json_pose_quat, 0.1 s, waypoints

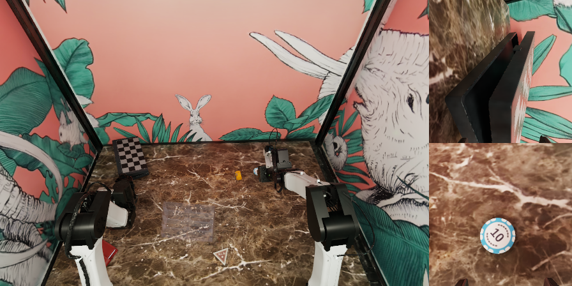R 508 -242 63, 64 15 -75, 13 -99 -8, 55. L 488 378 59, 88 38 -29, 33 -7 94, 48. Camera -91 -18 893, 69 0 -73, -2 -100 -2
{"right": {"position": [0.508, -0.242, 0.063], "rotation": [0.062, -0.935, -0.047, -0.345], "gripper": 0.055}, "left": {"position": [0.488, 0.378, 0.059], "rotation": [0.279, 0.504, 0.624, 0.528], "gripper": 0.048}}

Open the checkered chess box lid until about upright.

{"right": {"rotation": [0.064, -0.935, -0.049, -0.347], "gripper": 0.054}, "left": {"position": [0.502, 0.384, 0.060], "rotation": [0.278, 0.507, 0.618, 0.533]}}
